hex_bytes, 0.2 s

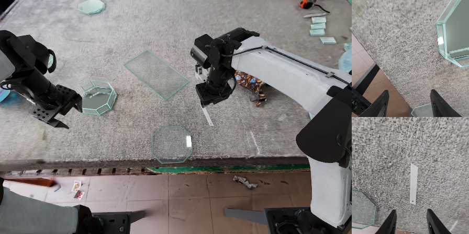R 123 480 321, 0 100 3, 94 -1 33, 42. L -318 436 235, 0 100 -1, 40 1 92, 60. Camera 563, 1 88 48, 100 -1 0

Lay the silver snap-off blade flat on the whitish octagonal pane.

80C7FD8C480980180C8D88008008008008008005EF
